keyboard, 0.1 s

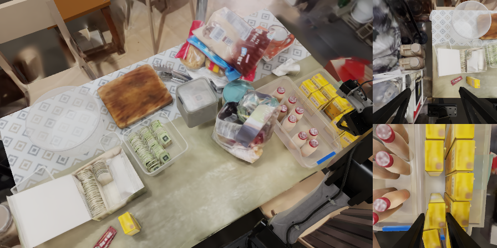R 486 734 365, -15 94 32, 87 -3 49, 42. L -402 522 11, -23 88 41, 87 1 49, 92. Camera 828, 0 90 44, 100 0 0

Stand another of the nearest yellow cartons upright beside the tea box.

R> f3 x1
